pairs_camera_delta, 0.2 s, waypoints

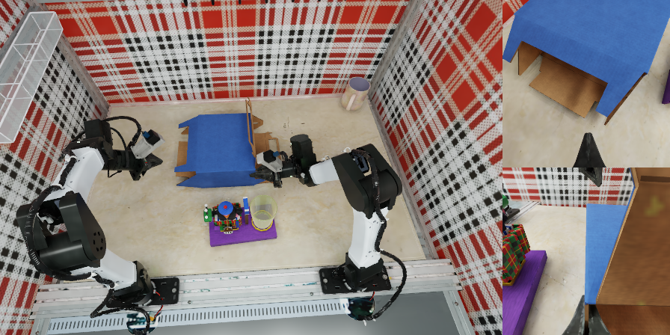R 6 23 900, -97 17 18, -7 -88 47, 2. L -290 -17 848, 59 2 81, 54 74 -41, 0. Camera 874, 0 -52 -86

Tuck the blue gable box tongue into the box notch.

R: position x=+6 y=+9 z=+0 rotation rx=-3.5 ry=+0.5 rz=-0.4 grip=-2 | L: position x=-3 y=+8 z=+12 rotation rx=-2.1 ry=+1.7 rz=-0.1
